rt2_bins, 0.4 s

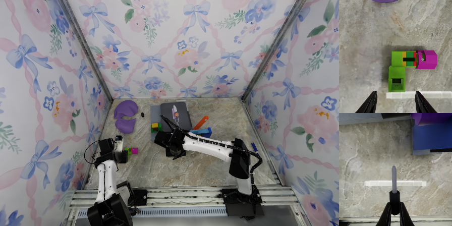R 203 48 131, 21 -3 -98, 1 -100 3, 13. L 215 365 80, 48 -1 -88, -2 -100 0, 52. Camera -116 85 900, 62 -1 -78, -1 -100 0

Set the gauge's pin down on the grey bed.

0 126 124 70 124 130 127 255 128 128 128 128 128 128 108
